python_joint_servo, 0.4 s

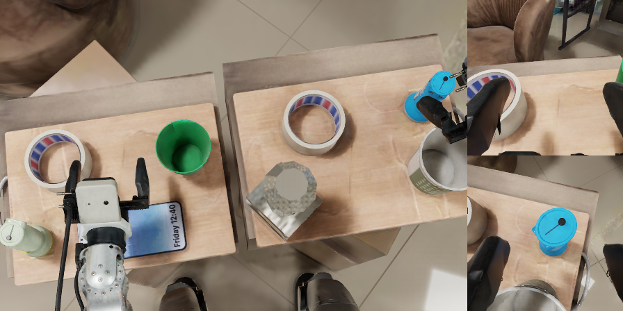R joints -37 -48 0 26 12 61 42, 376 -299 152, 66 16 -73, 22 -98 -1, 76. L joints -2 10 4 -9 -2 29 -6, 362 173 104, 96 -3 -29, -6 -99 -9, 76. Camera 150 31 920, 24 -4 -97, -15 -99 0
right.servo_j([-0.651, -0.842, -0.006, 0.459, 0.207, 1.061, 0.740])
right.gripper.move(0.076)
left.servo_j([-0.040, 0.183, 0.071, -0.154, -0.039, 0.504, -0.106])
left.gripper.move(0.076)

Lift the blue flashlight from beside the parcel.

right.servo_j([-0.721, -0.759, 0.034, 0.665, 0.163, 0.908, 0.703])
